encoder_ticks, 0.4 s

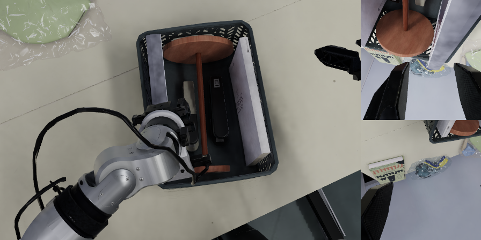R joints -128 -103 86 25 -57 -80 5, 294 -283 282, 67 23 -71, 3 94 33, 83. L joints -101 45 -64 -4 28 -27 -70, 332 -20 207, 53 -29 -80, 23 95 -19, 39. Camera 151 37 833, 24 -10 -97, -39 -92 0
589,873,3027,2338,1404,1135,2104,83,895,2557,1316,2002,2369,1739,1251,39

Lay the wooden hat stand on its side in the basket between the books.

589,873,3027,2338,1404,1135,2104,84,882,2788,1459,1741,2231,1934,1126,84
